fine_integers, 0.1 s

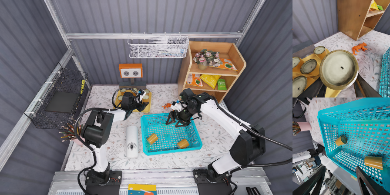R 239 -89 182, -13 58 -81, 7 -81 -59, 72. L 462 67 119, 61 -69 -40, -74 -67 4, 49. Camera -123 60 873, 63 0 -77, -2 -100 -1
23875,-8858,18220,-25130,-1391,1319,7184,46184,6677,11882,21097,-8983,13560,4933

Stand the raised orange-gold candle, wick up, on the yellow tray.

23241,-8477,16738,-26550,707,2059,7154,48650,8921,9363,21603,-7765,15185,667
